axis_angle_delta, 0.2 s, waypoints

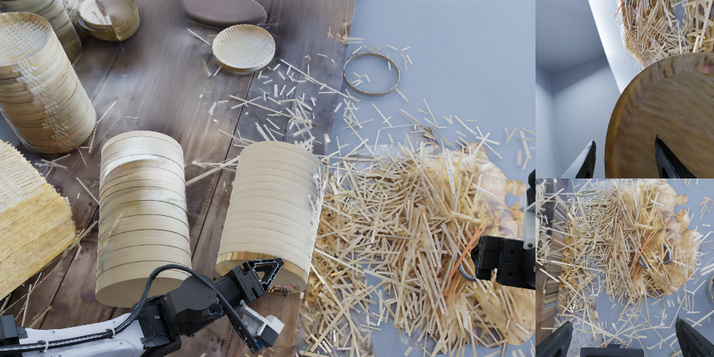R 273 -350 305, 48 2 -88, 2 -100 -1, 92. L 247 17 166, 68 -69 -24, 3 36 -93, 51. Camera -26 -19 954, 51 8 -86, 16 -99 0

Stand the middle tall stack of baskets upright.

right position: 0.0 0.0 0.0
left position: 0.0 0.0 0.1; rotation: -0.26 0.87 -0.42 0.3; gripper: 5.0
